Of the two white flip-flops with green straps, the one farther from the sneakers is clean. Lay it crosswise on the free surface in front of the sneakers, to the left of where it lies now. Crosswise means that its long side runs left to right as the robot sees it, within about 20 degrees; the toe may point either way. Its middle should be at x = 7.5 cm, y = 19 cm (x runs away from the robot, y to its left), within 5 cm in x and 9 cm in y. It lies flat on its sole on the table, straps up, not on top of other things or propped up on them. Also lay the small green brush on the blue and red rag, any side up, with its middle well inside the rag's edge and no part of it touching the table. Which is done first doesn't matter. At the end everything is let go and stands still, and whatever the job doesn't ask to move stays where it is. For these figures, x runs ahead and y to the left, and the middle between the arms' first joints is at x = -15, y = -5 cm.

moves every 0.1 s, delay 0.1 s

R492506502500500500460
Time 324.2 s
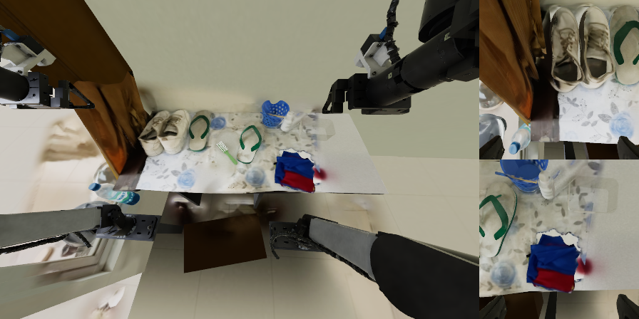C561 R564563319503589546600500495093 L386561328501587549600499499093

R484511503499499500460
R471521505497496499470
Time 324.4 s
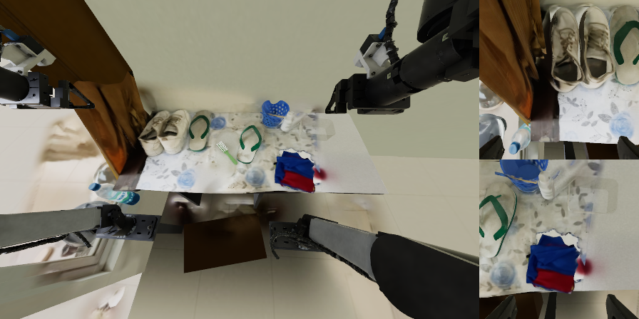C561 R563563320502589546600499496065 L386561328501587549600499499093

R464525506497495499491
R456531508494491497500
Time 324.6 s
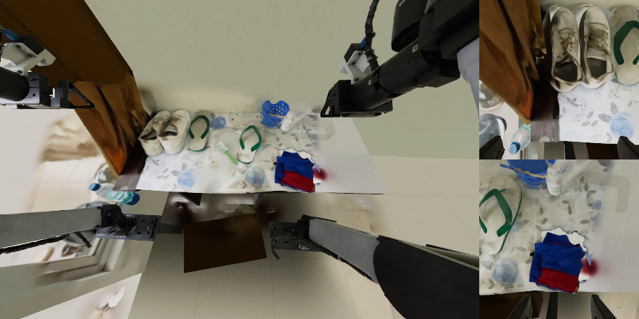C561 R558567320501590543600499500049 L386561328501587549600499499093

R451535510492488496500
R446540513490485496500
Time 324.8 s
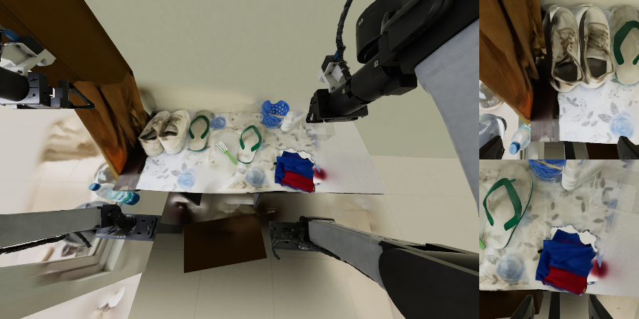C561 R550572321498592540600498508047 L386561328501587549600499499093

R444546514488484495500
R443548514487484495500
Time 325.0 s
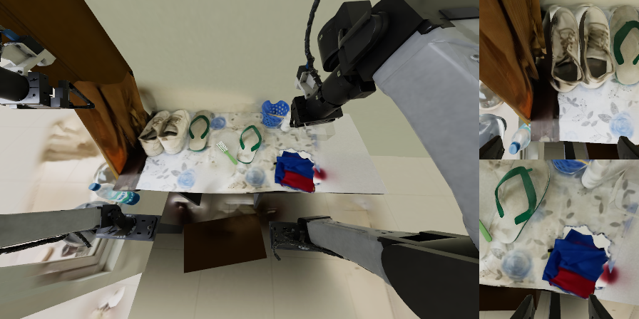C561 R540579323497594534598497519047 L386561328501587549600499499093

R442547513487484495500
R442546513487483495500
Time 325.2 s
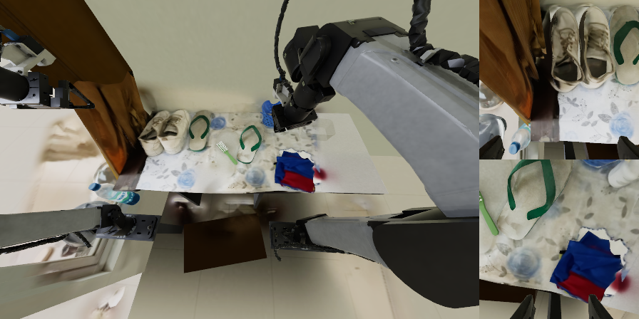C561 R530587325496596526595496530047 L386561328501587549600499499093

R442545512487483495500
R441542514488482495500
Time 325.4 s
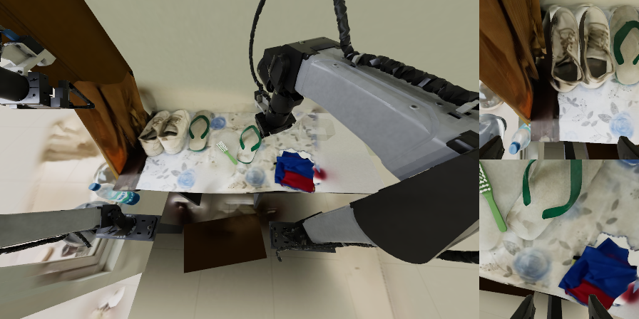C561 R520596327497598517592496540047 L386561328501587549600499499093

R440540514489481496500
R443541511489482497500
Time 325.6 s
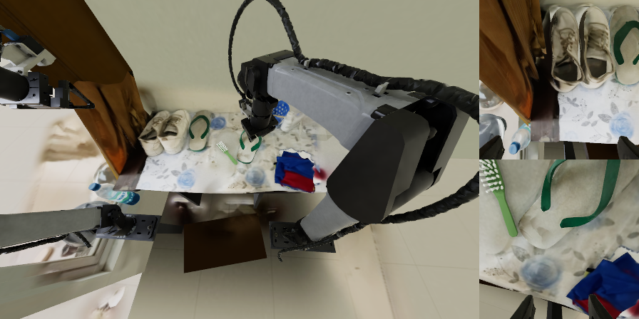C561 R510603330499599510587496549047 L386561328501587549600499499093

R447543508490483497500
R456541504492488498500
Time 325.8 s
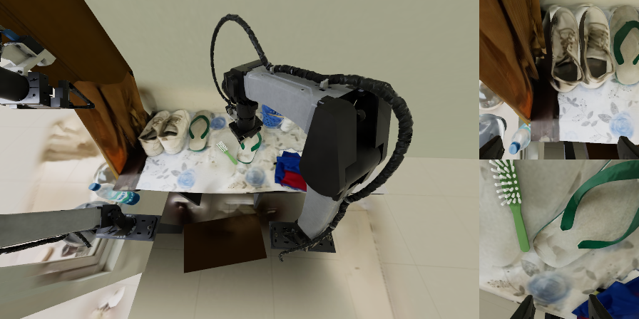C561 R501611333500600506582497557047 L386561328501587549600499499093

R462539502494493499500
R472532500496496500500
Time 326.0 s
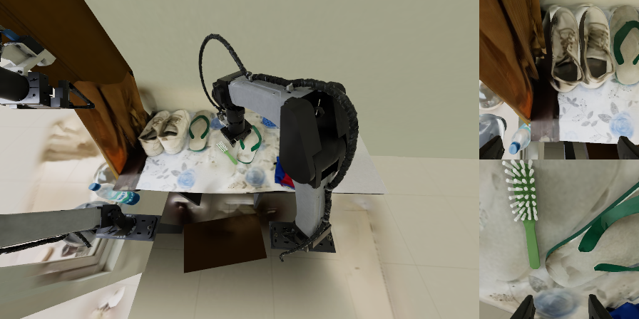C561 R494618334502600502579497562047 L386561328501587549600499499093

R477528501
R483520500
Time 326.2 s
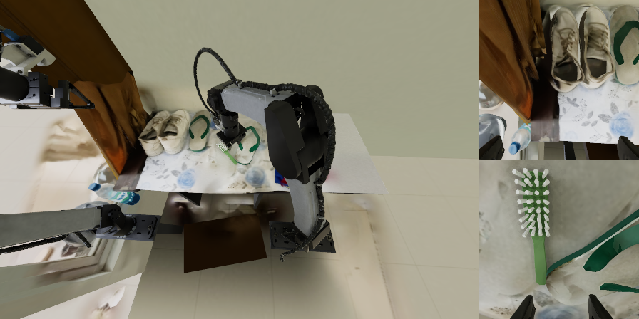C561 R490624335502600501577498564047 L386561328501587549600499499093

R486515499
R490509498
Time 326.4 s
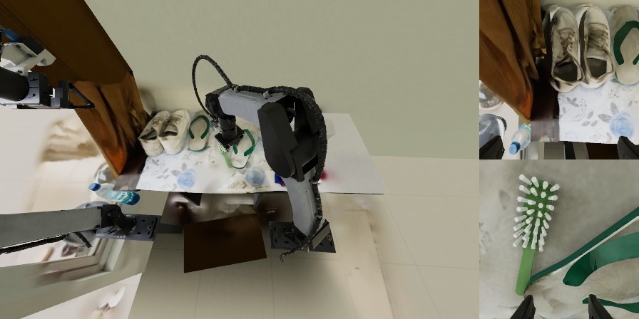C561 R488627335502600501576498564047 L386561328501587549600499499093

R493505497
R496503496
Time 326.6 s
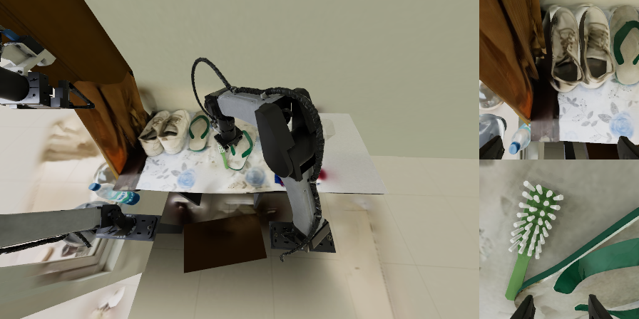C561 R487628336502600502577498564047 L386561328501587549600499499093

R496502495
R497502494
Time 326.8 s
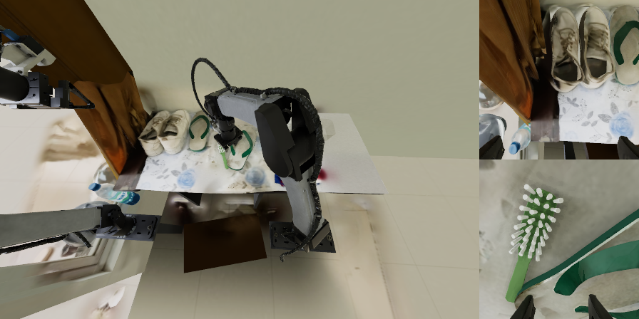C561 R487628336501600502577498564047 L386561328501587549600499499093

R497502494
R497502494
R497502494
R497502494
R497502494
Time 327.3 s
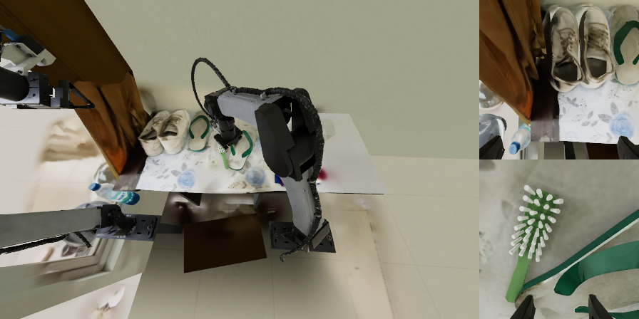C561 R486628336501600502577498564047 L386561328501587549600499499093

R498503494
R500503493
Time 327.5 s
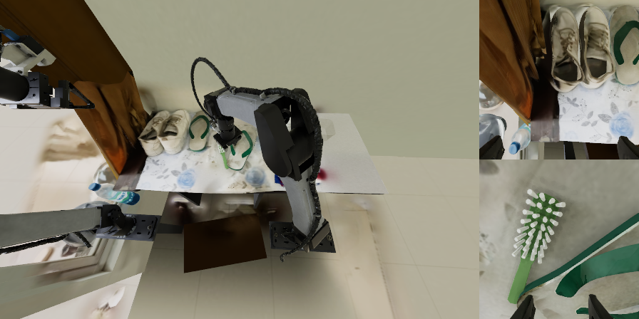C561 R486628336500600502577498564047 L386561328501587549600499499093

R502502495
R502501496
